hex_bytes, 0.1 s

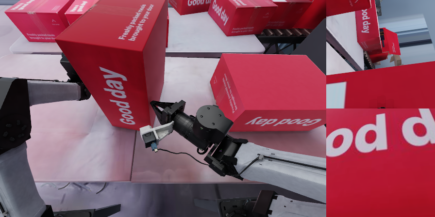R -17 343 239, -75 9 66, 1 -99 15, 0. L -179 362 511, 62 -2 79, 10 -99 -10, 0. Camera 555, 3 84 54, 100 -3 0

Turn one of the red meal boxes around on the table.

8517FF7F77F97A27EFFFD7DF80881E7F379F803FFF
